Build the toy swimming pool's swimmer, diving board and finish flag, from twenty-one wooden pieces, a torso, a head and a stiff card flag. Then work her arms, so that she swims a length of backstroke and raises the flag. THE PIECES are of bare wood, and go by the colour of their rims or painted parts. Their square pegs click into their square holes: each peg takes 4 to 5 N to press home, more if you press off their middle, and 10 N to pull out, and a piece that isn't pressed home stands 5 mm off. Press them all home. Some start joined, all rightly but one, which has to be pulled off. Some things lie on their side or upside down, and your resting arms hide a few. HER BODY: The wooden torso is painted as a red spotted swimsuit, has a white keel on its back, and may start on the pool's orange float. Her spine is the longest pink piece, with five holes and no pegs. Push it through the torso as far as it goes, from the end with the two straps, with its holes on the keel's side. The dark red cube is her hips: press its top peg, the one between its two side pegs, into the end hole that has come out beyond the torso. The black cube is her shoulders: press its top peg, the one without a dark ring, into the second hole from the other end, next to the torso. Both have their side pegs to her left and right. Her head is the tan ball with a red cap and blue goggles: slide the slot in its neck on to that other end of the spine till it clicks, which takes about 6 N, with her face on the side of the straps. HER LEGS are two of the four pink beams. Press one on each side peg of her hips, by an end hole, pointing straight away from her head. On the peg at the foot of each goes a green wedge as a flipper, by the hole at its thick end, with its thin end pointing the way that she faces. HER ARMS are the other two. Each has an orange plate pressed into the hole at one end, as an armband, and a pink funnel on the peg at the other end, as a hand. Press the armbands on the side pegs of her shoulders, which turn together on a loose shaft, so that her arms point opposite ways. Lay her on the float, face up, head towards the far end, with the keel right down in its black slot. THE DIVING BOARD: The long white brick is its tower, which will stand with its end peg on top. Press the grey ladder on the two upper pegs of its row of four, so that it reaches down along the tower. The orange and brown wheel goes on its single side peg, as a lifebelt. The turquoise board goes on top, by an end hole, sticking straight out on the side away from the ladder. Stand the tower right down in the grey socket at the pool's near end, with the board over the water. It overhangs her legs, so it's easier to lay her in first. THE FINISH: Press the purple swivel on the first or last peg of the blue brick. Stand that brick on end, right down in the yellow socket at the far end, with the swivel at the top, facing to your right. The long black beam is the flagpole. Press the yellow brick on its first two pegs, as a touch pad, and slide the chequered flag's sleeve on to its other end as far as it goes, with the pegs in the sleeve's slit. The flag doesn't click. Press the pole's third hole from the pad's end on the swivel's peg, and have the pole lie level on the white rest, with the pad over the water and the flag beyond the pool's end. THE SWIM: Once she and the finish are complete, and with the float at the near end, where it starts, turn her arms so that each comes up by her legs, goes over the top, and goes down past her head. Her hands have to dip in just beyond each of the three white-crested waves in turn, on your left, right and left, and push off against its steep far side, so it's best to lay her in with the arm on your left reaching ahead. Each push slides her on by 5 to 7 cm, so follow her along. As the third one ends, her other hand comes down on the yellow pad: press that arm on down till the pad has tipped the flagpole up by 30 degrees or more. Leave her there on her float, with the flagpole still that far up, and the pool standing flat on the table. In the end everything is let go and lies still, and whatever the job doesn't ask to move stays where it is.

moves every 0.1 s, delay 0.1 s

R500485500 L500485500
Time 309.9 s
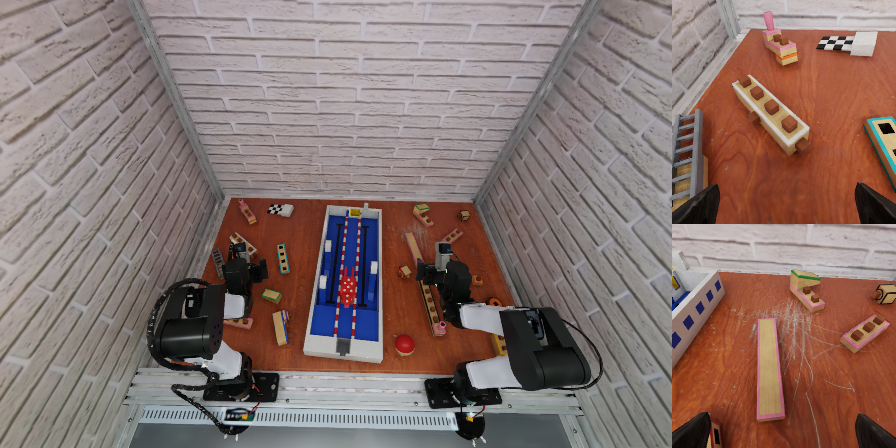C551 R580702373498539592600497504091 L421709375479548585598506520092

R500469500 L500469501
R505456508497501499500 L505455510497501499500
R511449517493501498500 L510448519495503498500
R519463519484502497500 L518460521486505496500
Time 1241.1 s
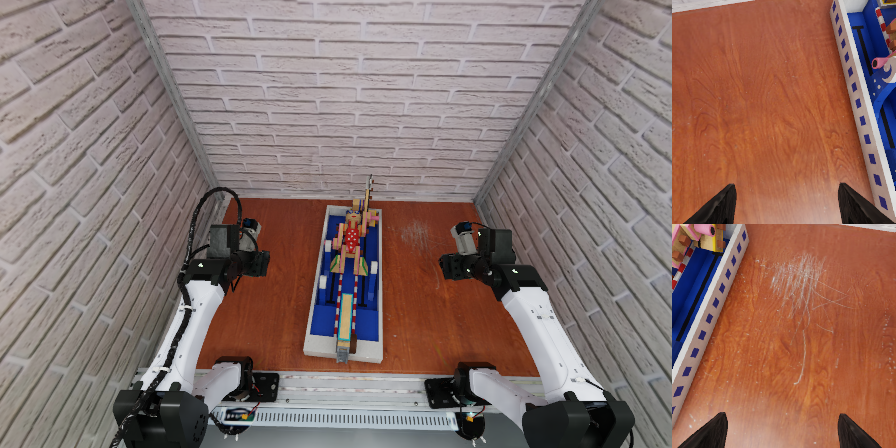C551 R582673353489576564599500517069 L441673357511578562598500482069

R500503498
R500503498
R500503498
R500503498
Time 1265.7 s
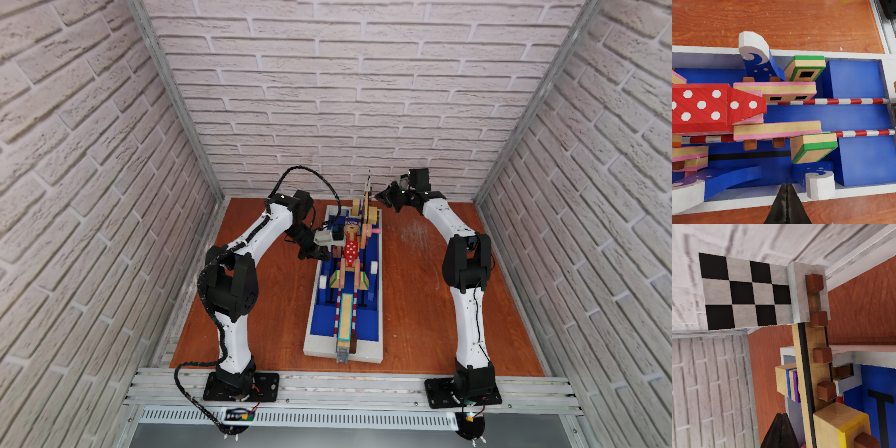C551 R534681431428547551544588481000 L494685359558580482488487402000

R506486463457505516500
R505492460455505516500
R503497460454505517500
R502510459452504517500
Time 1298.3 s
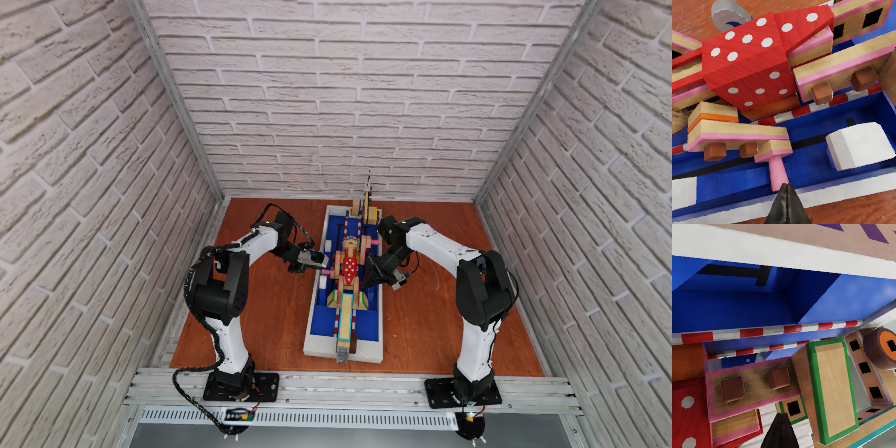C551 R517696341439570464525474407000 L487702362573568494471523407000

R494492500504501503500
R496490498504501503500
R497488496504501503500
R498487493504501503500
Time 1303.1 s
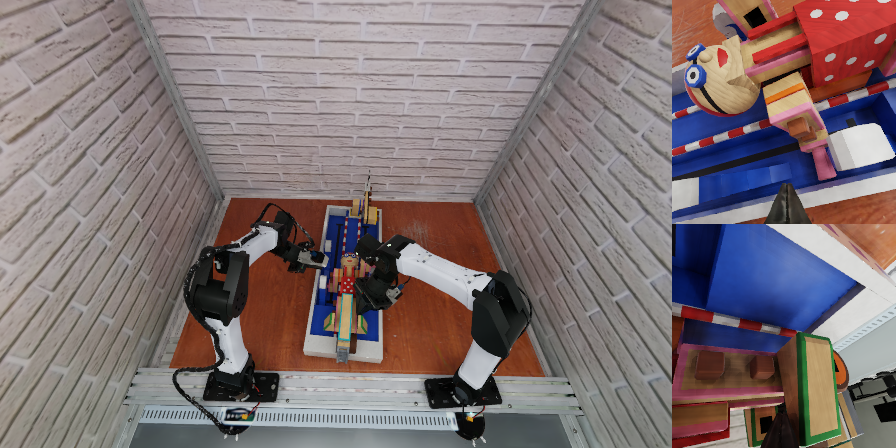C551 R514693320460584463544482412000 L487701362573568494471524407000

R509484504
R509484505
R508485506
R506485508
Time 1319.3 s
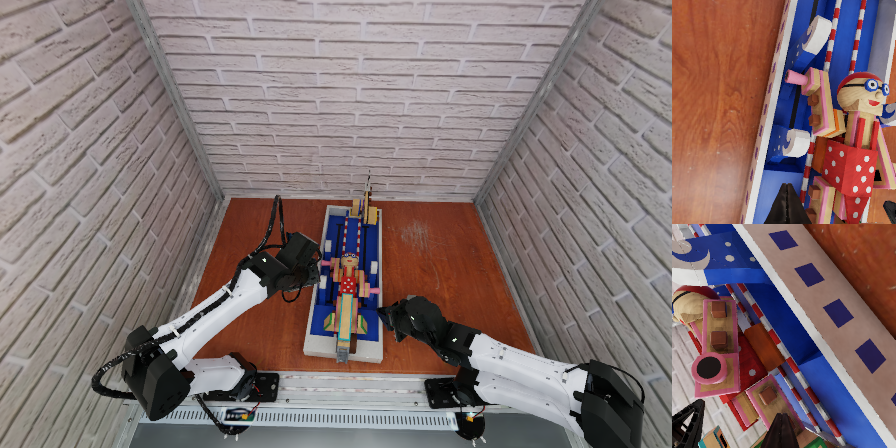C551 R528699327440556557521580443000 L480681346522588543595470513000

R498491505504501504500 L501497504
R498493504503501503500 L501497504
R499496502 L501497504
R500498502 L501497504
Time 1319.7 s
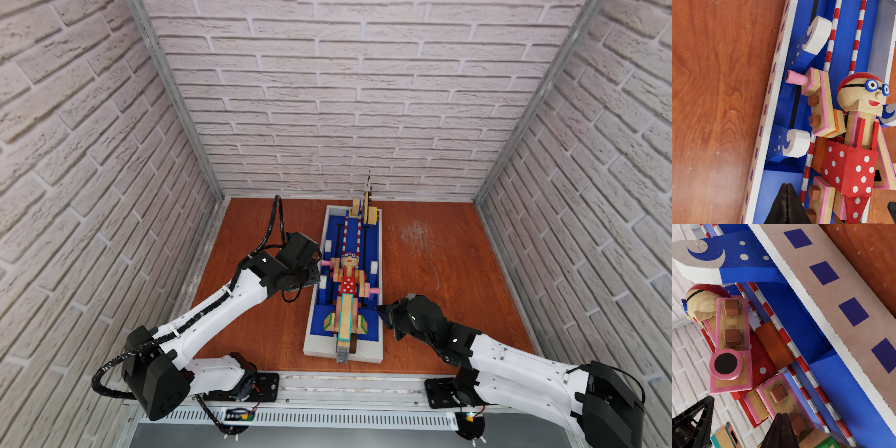C551 R528697328439553559518582445000 L480680346522587543595470513000

L501498503
L501498502
hold
hold
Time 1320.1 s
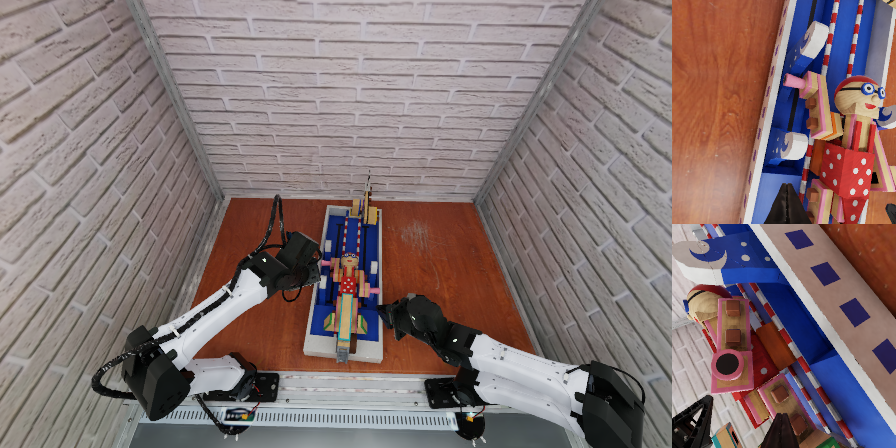C551 R528697328439553559518582446000 L480680347522587545594469513000

hold
hold
hold
hold
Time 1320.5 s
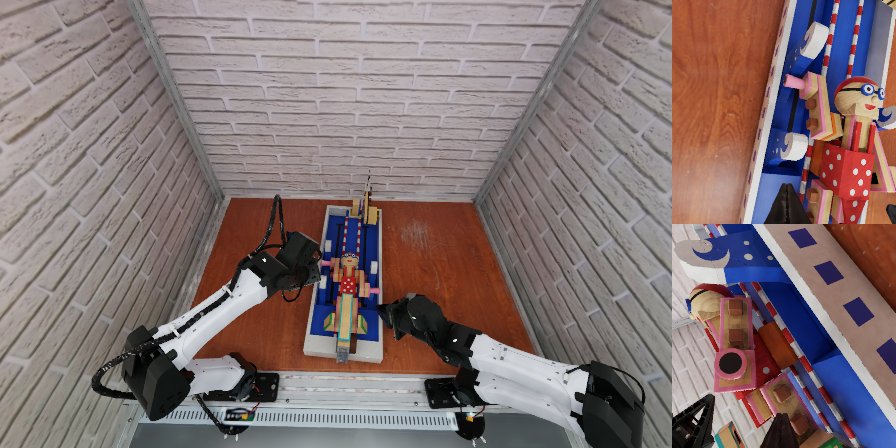C551 R527697328439552560518582446000 L480680347522587545594469513000

hold
R493508507
R486515513
R479520519
R475521522
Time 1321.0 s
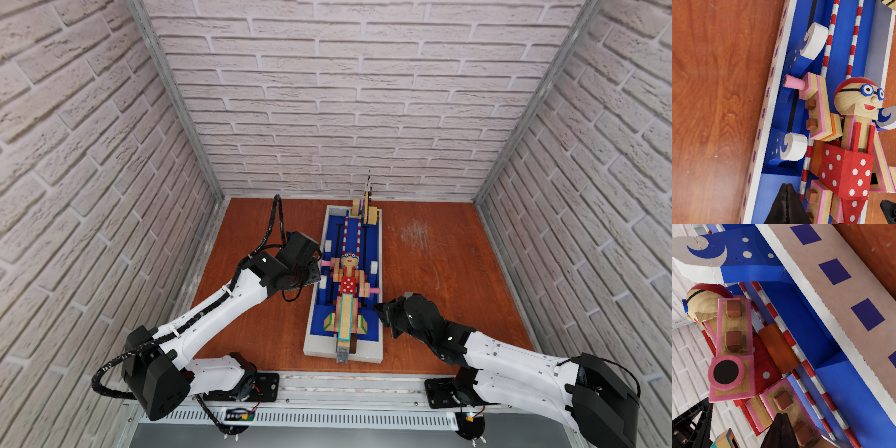C551 R525703331440555558520580444000 L480680347522587545594469513000

R480499520503499504500
R484478519506499506500
R487460516505497506500
R490457513501495503500
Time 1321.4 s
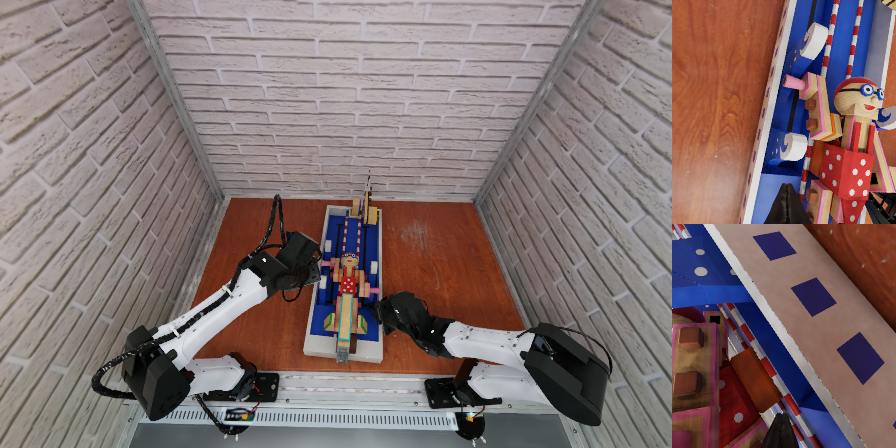C551 R522704336441554560518581444000 L480680347522587545594469513000

R494462510498493499500
R498473506494492496500
R500485504492491493500
R501490503491491492500
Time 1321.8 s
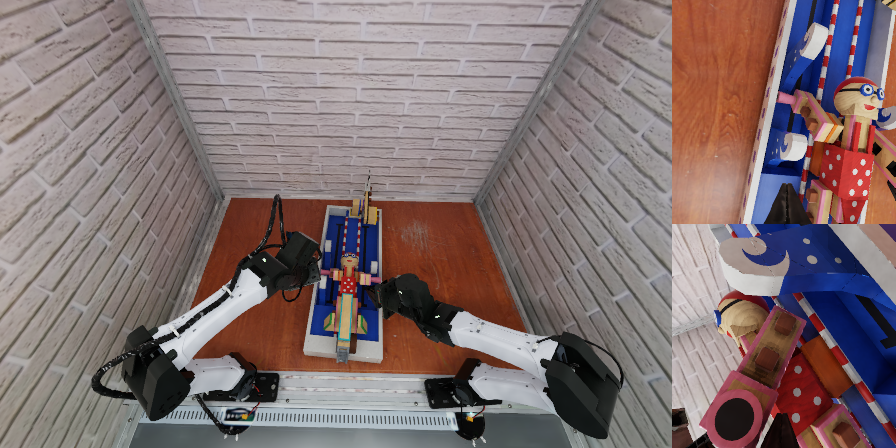C551 R521690342438552559517582445000 L480680347522587545594469513000

R501491506491491493500
R500492509491490493500
R500496511490490493500
R499498511490490493500
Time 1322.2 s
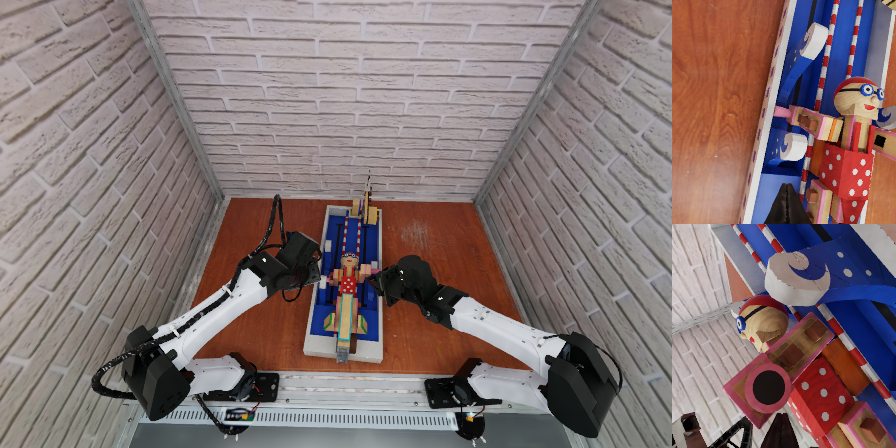C551 R522685348438558554522578442000 L480680347522587545594469513000

R499500515490490494500
R500501519491490494500
R501503525491490494500
R501504529492490495500
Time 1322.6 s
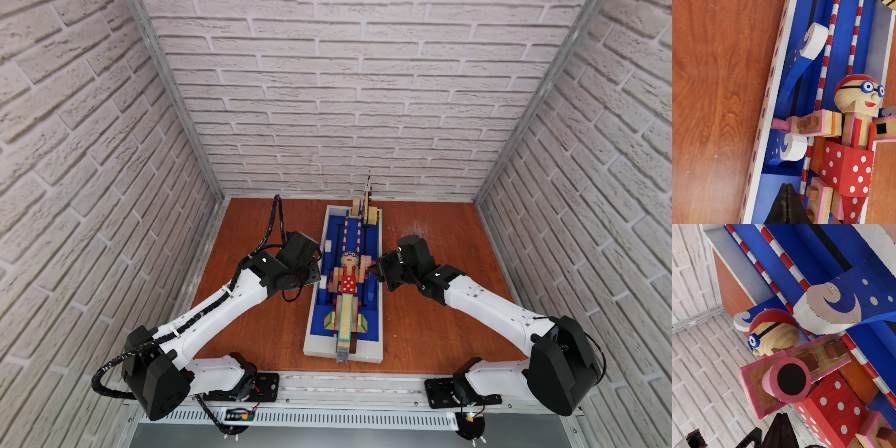C551 R522684356439564546529573438000 L480680347522587545594469513000

R501506530492490495500
R501507529492490496500
R500510528492490496500
R500513528492490496500
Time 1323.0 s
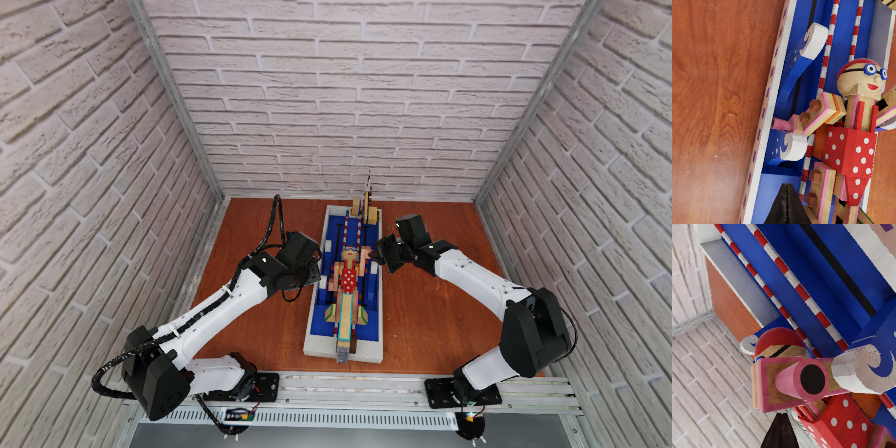C551 R524685369439569540535568435000 L480680347522587545594469513000

R500516525491491496500
R501517521491491496500
R501519515491491497500
R501520511491491497500
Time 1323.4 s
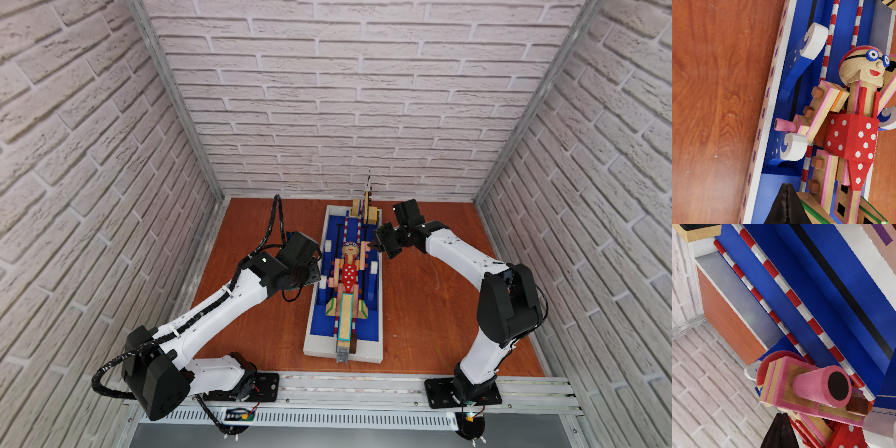C551 R524688380440573533540563434000 L480680347522587545594469513000

R500521507490491497500
R500522504490492497500
R500524502490492497500
R500525500490492497500
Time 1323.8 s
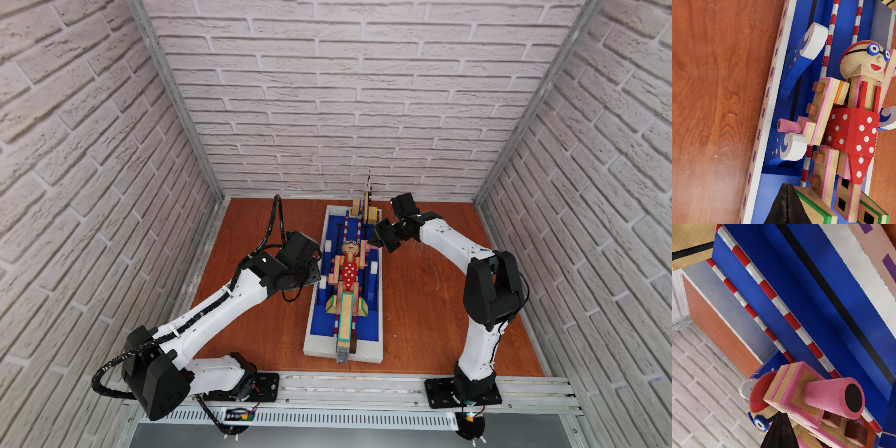C551 R525693384441576526546559433000 L480680347522587545594469513000

R500526497489492497500
R500526494489492497500
R500524492489493497500
R499523490489493498500
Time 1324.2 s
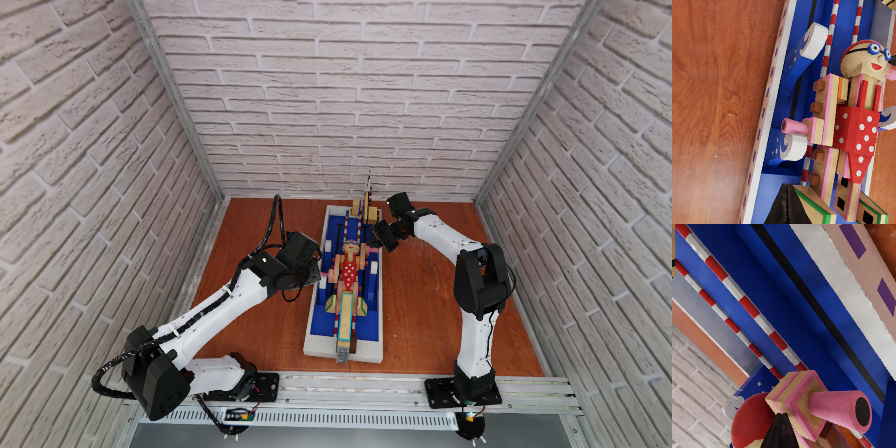C551 R525700386443580519551553432000 L480680347522587545594469513000

R499523489489493498500
R499524487489493498500
R499522487489493497500
R499519486489493498500
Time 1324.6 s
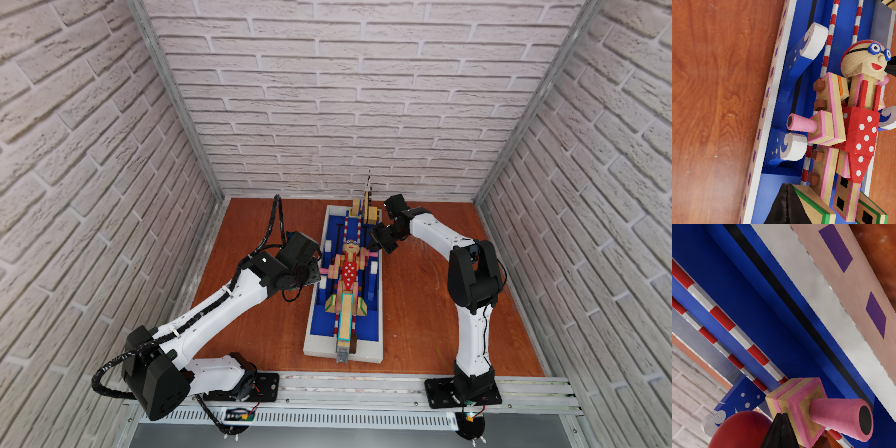C551 R525706385445583512556547432000 L480680347522587545594469513000

R499513488490494499500
R500510488492496499500
R504498490493497500500
R509488493493497501500
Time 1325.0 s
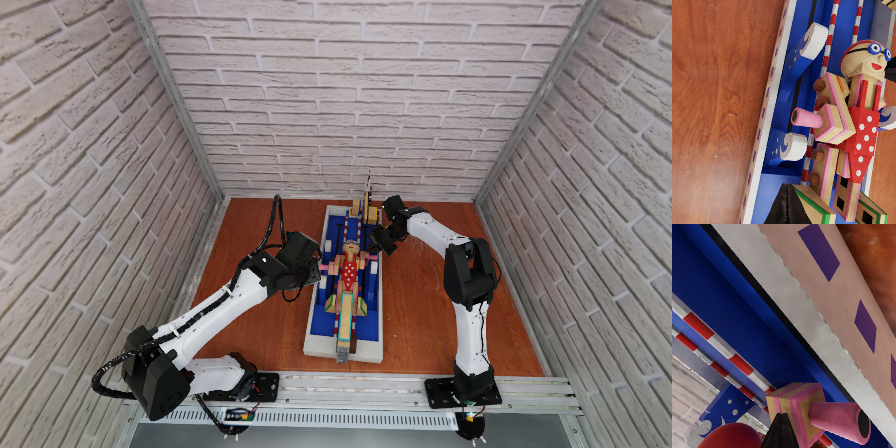C551 R525707384446584508559544432000 L480680347522587545594469513000

R515475496494497501500
R520466498494498501500
R516477493493498501500
R509489487492497501500
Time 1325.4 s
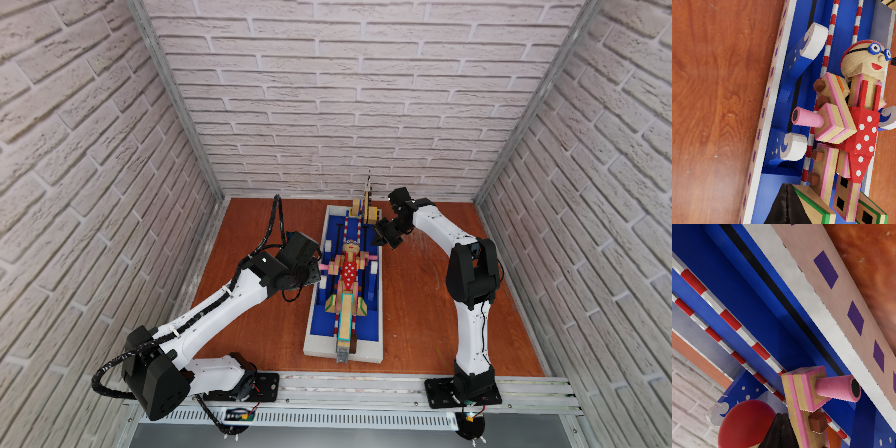C551 R530698387446584510558545432000 L480680347522587545594469513000

R502500483491497501500
R499501485493497501500
R497500488494497502500
R497499489495497502500
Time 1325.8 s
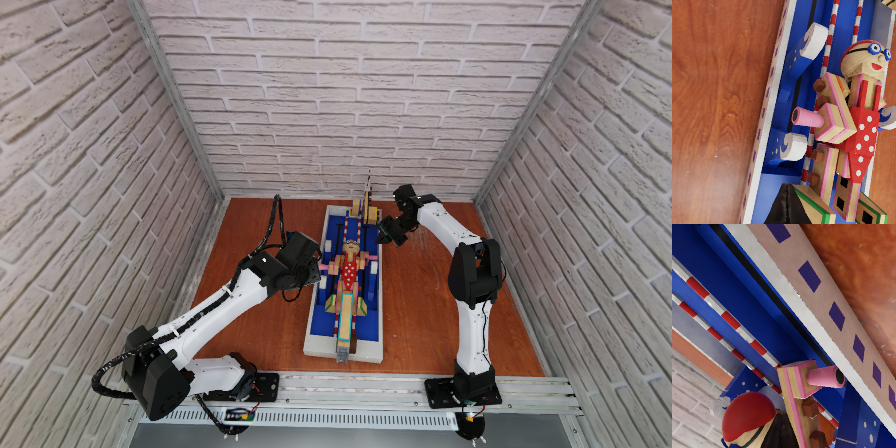C551 R532698386447584508558543431000 L480680347522587545594469513000

R497499489494497502500
R497499489494498502500
R497499490495498502500
R497499491495498502500
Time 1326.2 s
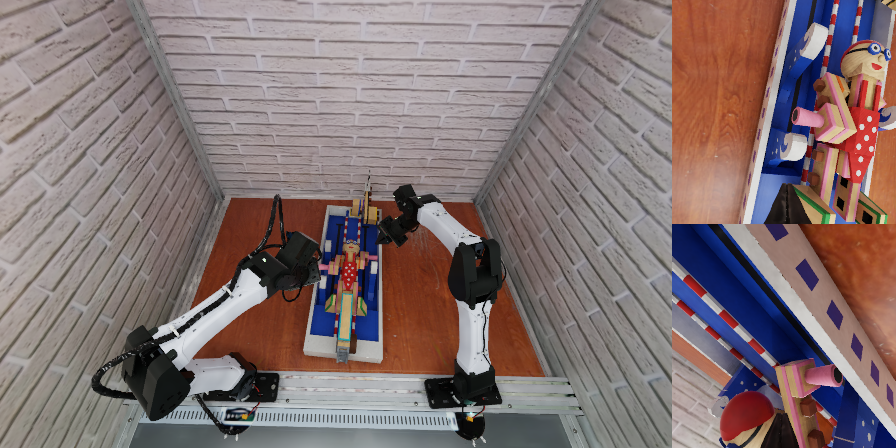C551 R532698386447584507559543431000 L480680347522587545594469513000

R496499491495498502500
R496499491495498502500
R497499491495498502500
R497499491495498502500
R497499491495498502500
R497499491495498502500
R496499491495498502500
R497499492496498502500
R497500495497498501500
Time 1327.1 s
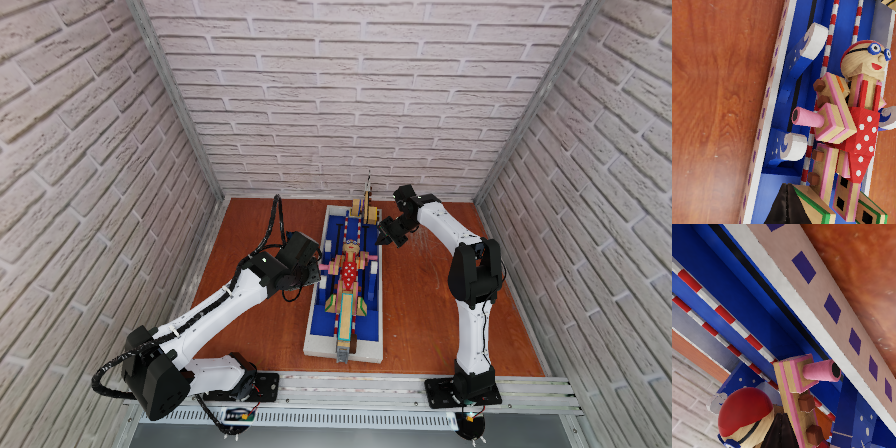C551 R532697385446584505559542431000 L480680347522587545594469513000

R498501496497499501500
R498501497
R498502497
R498503497
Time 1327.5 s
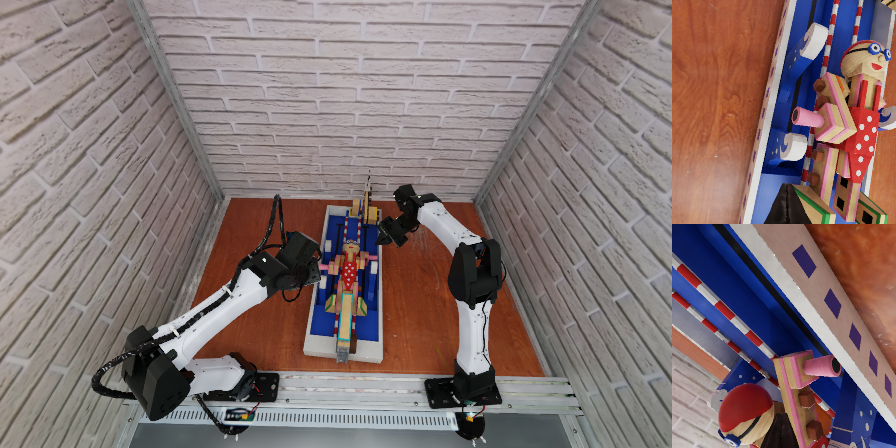C551 R532697384446584504559542431000 L480680347522587545594469513000

R498503497
R498503497
R510497491504495496500 L506504499497500503500
R522492484510491491500 L512508499495499506500
R538485475518486485500 L516513499493498509500
R549473474527483481500 L514519497492497511500
R553464477533480479500 L509520496492496511500
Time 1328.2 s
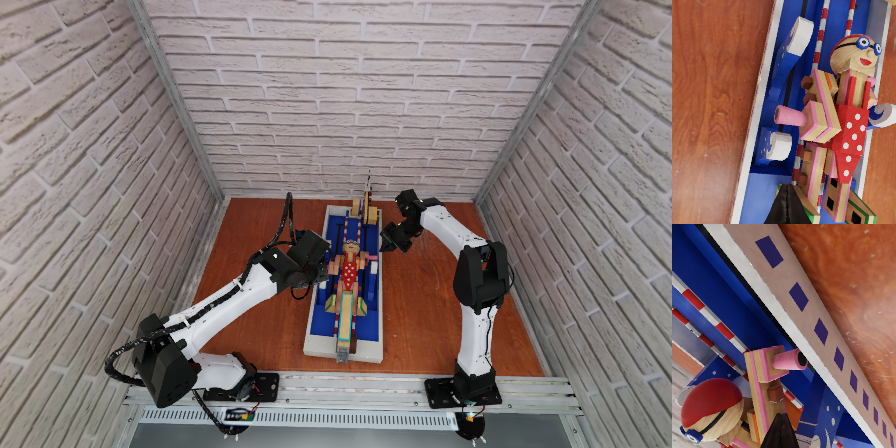C551 R538697375454588505571540442000 L487681347519589542596474513000

R557465481535480477500 L506518496492496511500
R558471482534479476500 L503515496493496510500
R559477482533479474500 L502515496494496510500
R558477482532479474500 L500514495494497510500
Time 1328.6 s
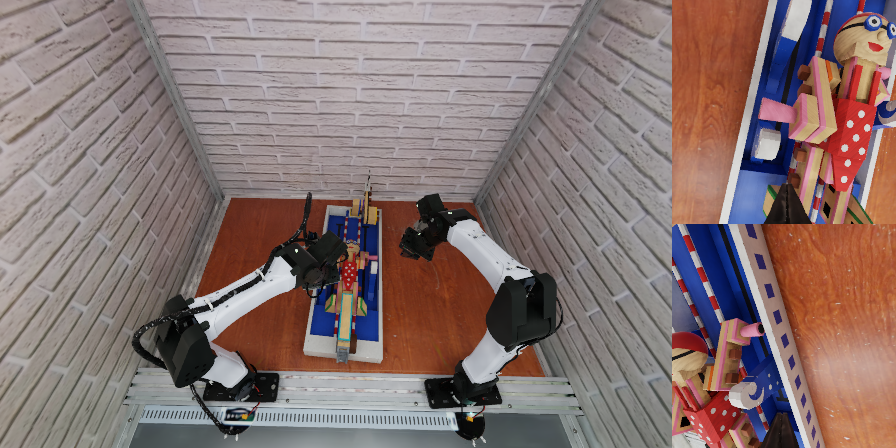C551 R554686365468591526587539471000 L492684347512592538597481516000

R557475483533480474500 L500514496494497509500
R551475487530481477500 L498513496494497509500
R545477489527483478500 L497512496495498508500
R536482494523486482500 L497512495495498508500
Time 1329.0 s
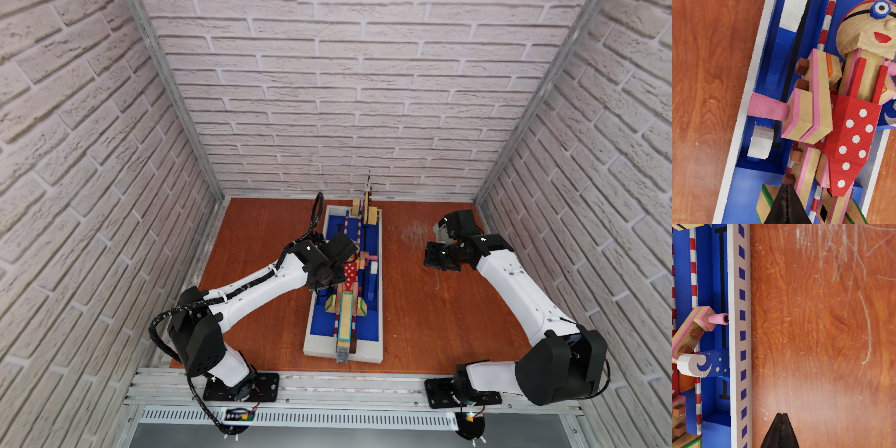C551 R570679357480586546597524497000 L494686346508593535597486517000

R529487495519488484500 L496511495496498508500
R523489498515490487500 L497511496496498507500
R519489500513492489500 L496511496496499507500
R515491501511494491500 L495511497496499507500
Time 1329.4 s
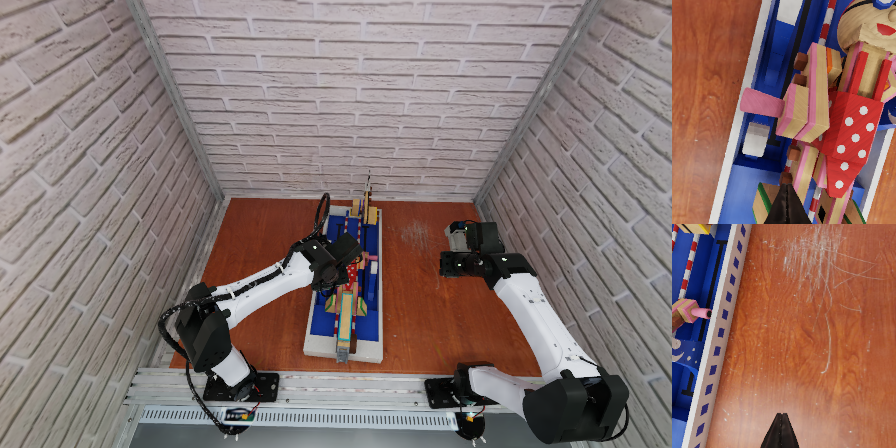C551 R577676354485581556599512510000 L496687346505594534598488518000

R512493500509496493500 L495511496496499507500
R510494501508497494500 L495510496496499507500
R509494502507498495500 L495510496496499507500
R508495502507499496500 L494510496496499506500
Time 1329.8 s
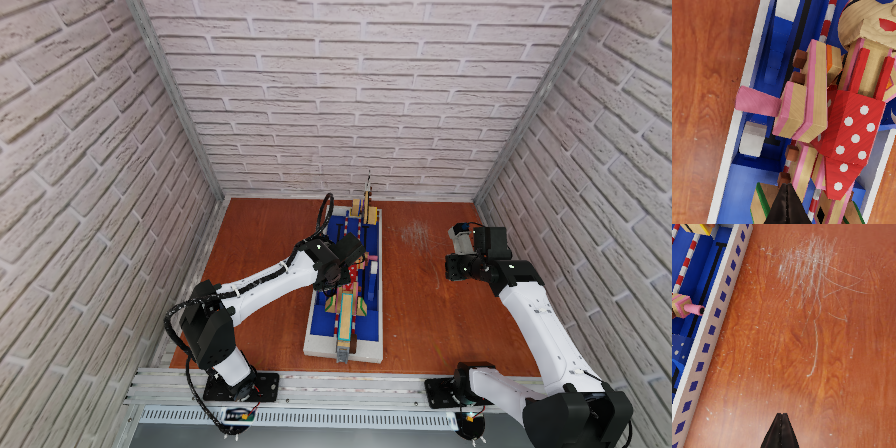C551 R580675352486579559599506515000 L496687346504594533598490519000

R507495502506499497500 L494510496496499506500
R506496502506500498500 L493510496497499506500
R505496503505500498500 L494510496497499506500
R503496503504500499500 L493509496497499506500
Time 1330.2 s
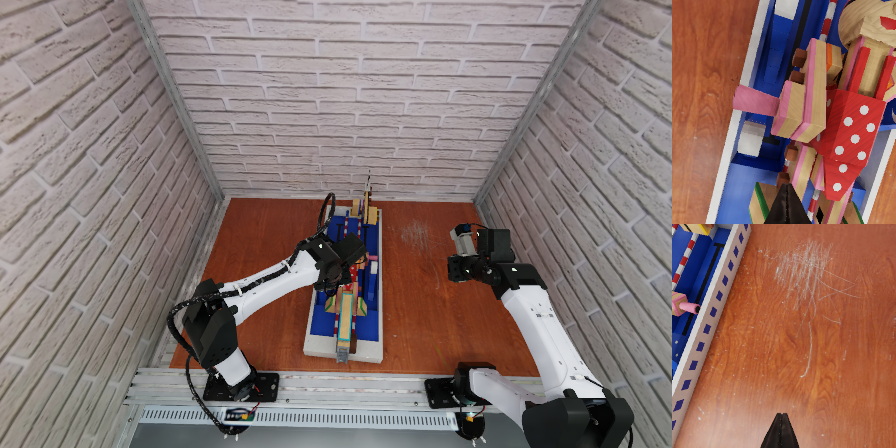C551 R581675352487578561599503516000 L497687346503595532598490519000

R503496504504500499500 L493509497497499506500
R503496504504501500500 L493509497497499506500
R502496504504501500500 L493509497497499505500
R502496504504501500500 L493509497497500505500
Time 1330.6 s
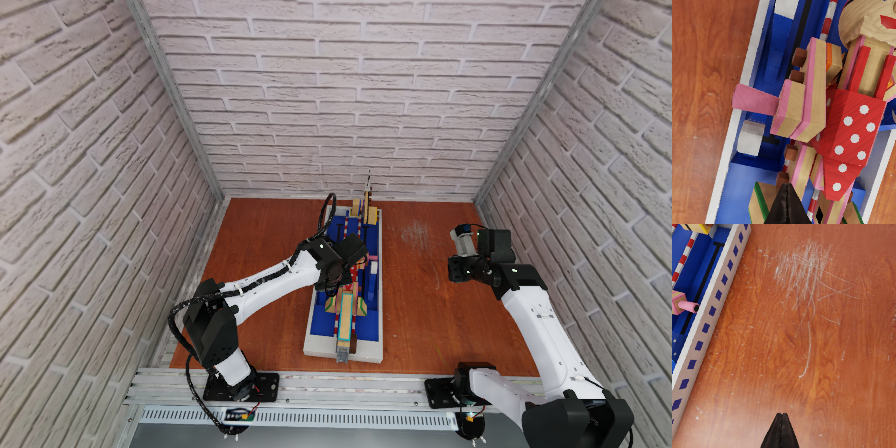C551 R581675352487579561599503517000 L497688346502595532598491519000

R502496504504501500500 L493509497497500505500
R502496503504501500500 L493509497497500505500
R502496504504501500500 L493509497497500505500
R502496504504501500500 L493509497497499505500
R502496504504501500500 L493508497497499505500
R502496504504501500500 L494506498498500504500
R502496503504501500500 L495504498499500503500
R502497503504501500500 L496503499
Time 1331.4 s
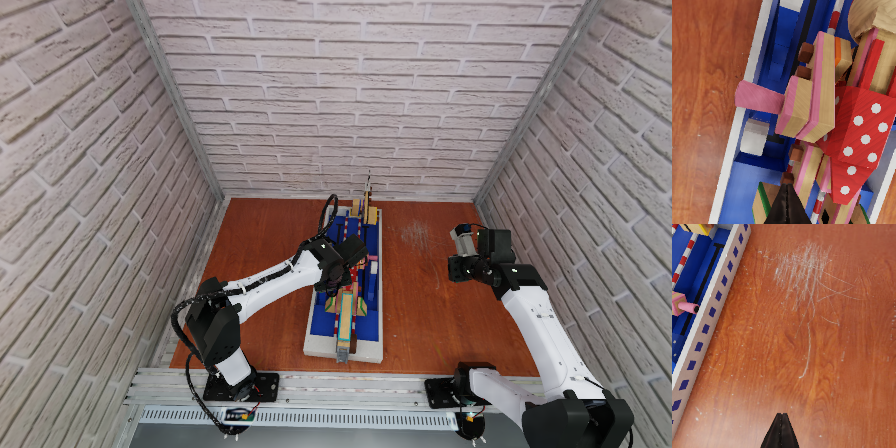C551 R581675352488578562599503517000 L496689345500595530598494519000

R501498502 L496503499
R501499502 L496503499
R501499501 L496503499
L496503499
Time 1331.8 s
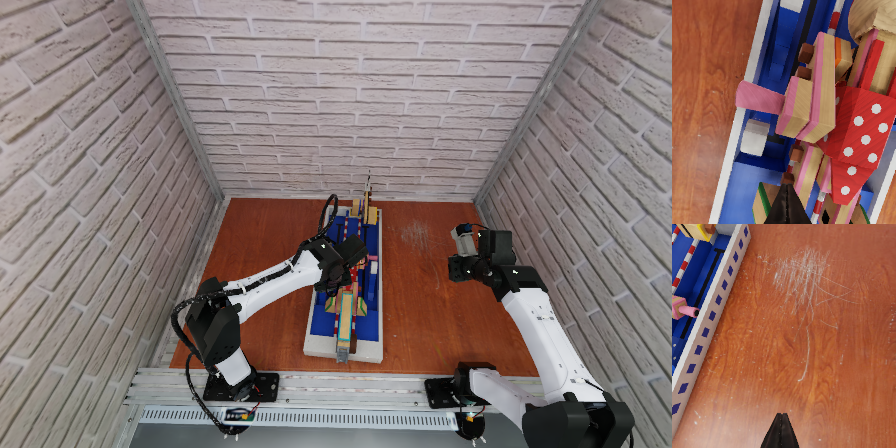C551 R581674353488577563599502517000 L496689345500595531598494520000

L496503499
L497503499
L497503499
L498503499
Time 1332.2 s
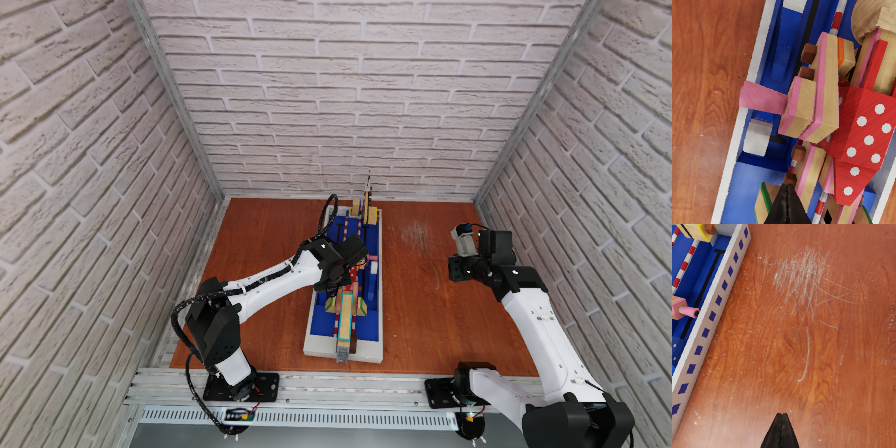C551 R581674353488577563599502517000 L495689345499595531598495520000

L498503499
L498503499
L498503499
L498503499
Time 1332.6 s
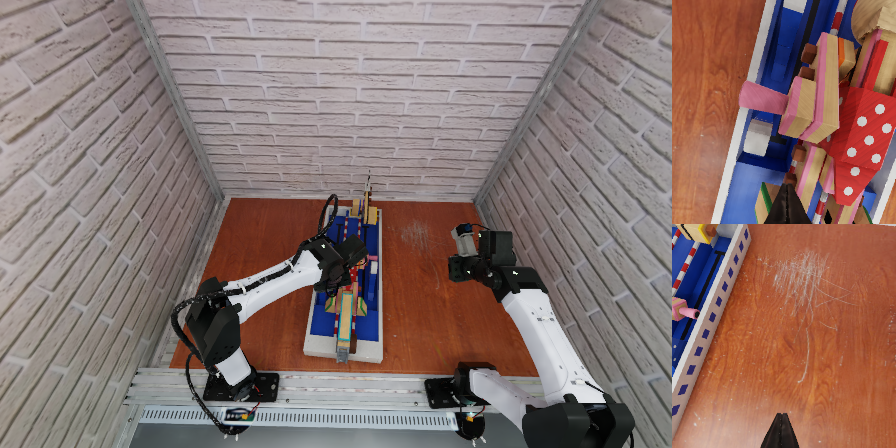C551 R581674353488576564599502517000 L495689345499595531598495520000

L498514503
L498525508
L498536511
L500539515
L504520517
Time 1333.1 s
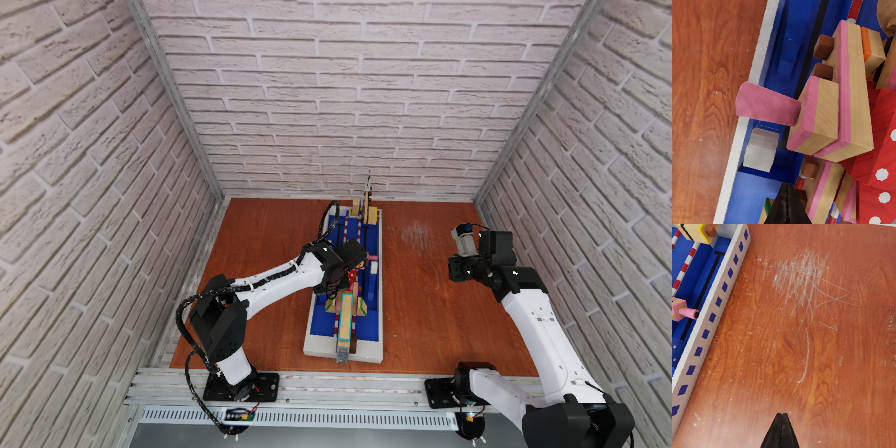C551 R582674353488576564599502516000 L493698346495596528598499520000

L507501518503501497500
L507482518502501493500
L506470519502501490500
L505466521500502488500
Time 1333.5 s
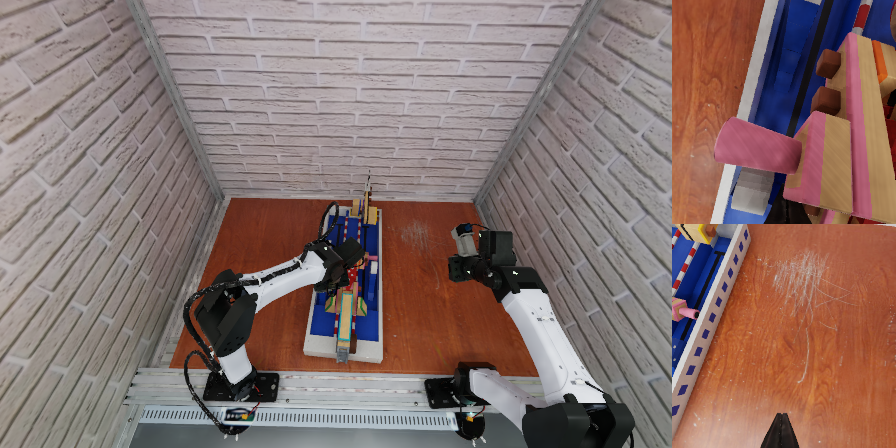C551 R582674353488576564599502516000 L494698352498595530598496521000

L505466521499504486500
L506469521498504485500
L507474519498505485500
L510479522498506485500
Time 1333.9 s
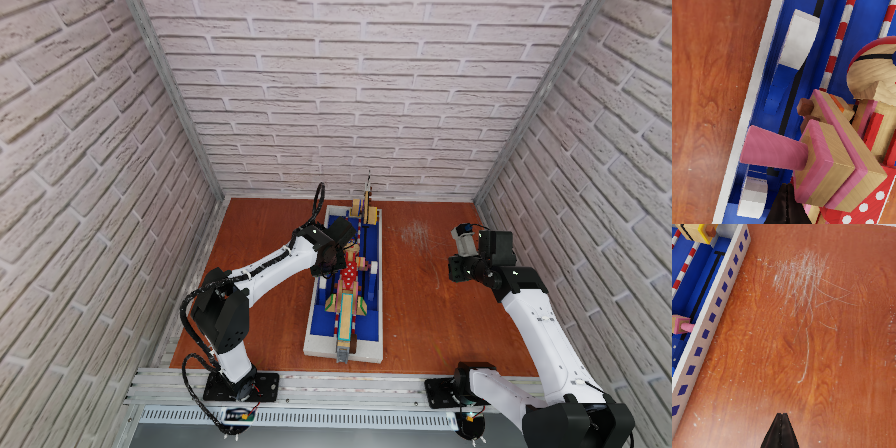C551 R582674353488576564599502516000 L494689360509595530597484521000

L511483527498506485500
L512488535498506485500
L512492540498506485500
L514495543498507484500
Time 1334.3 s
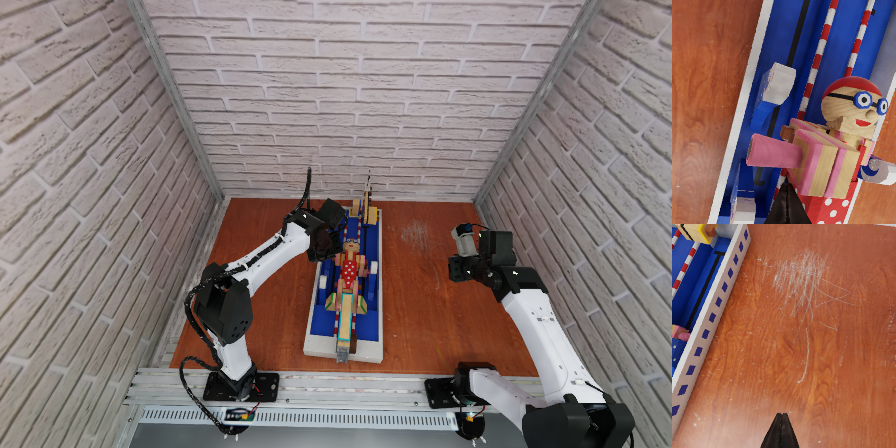C551 R582674353488576564599502516000 L494686371519594528594474521000

L515496544499507484500
L515495530500507487500
L515496528500507486500
L515496529501506485500
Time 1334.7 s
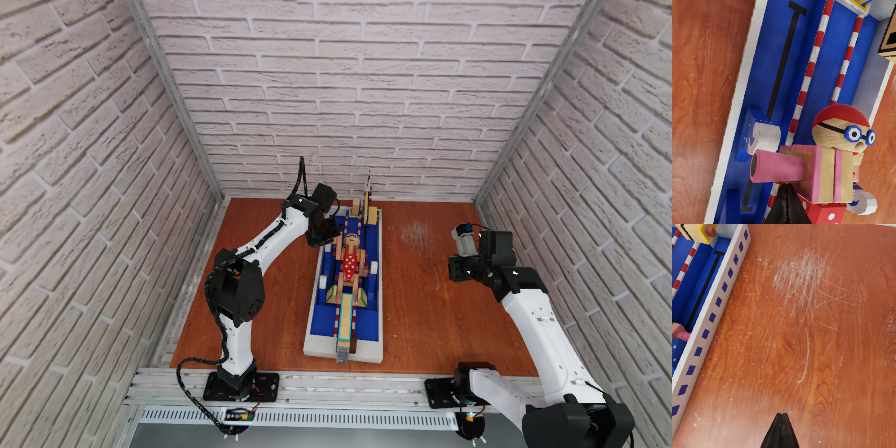C551 R582674353488576564599502516000 L495687382528593525592467520000

L515498535501506483500
L514501537501506483500
L514502535502506482500
L514503534502506482500
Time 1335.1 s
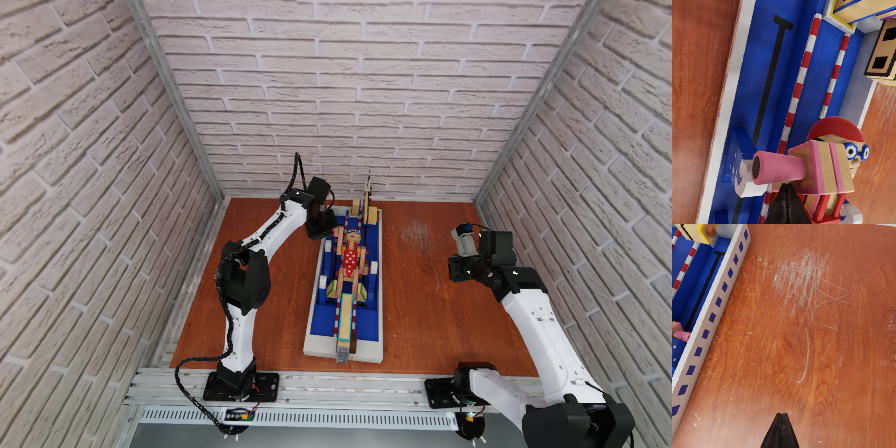C551 R582674353488576564599502516000 L496690392538590522588457519000

L514504530502506482500
L514505529503506482500
L514506524503505482500
L513506522504505481500
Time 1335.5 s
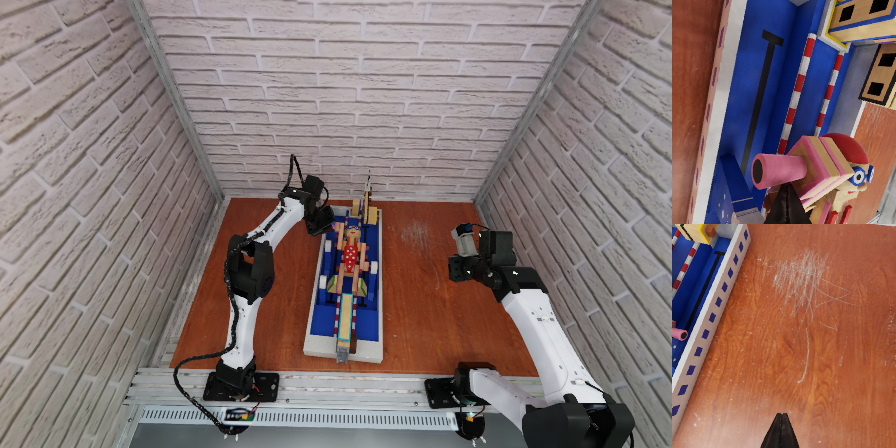C551 R582674353488576564599502516000 L497695399549585519583448519000

L512506519504505481500
L511509517504505481500
L511512513503505482500
L510512511503505482500
